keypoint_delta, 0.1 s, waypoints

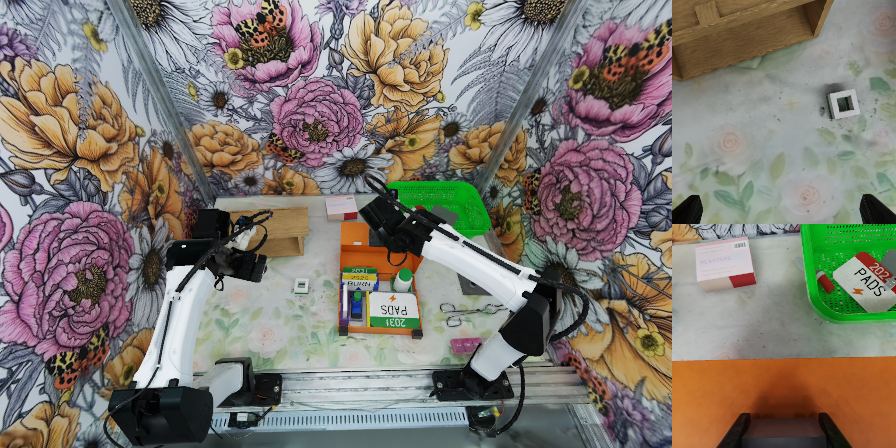R 140 627 501, 4 73 68, 100 0 -6, 40. L -234 646 402, 11 88 45, 97 0 -23, 93. Camera 881, 0 76 65, 100 0 0

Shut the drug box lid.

R503526395498508488490508492 L500500500505500499496500501
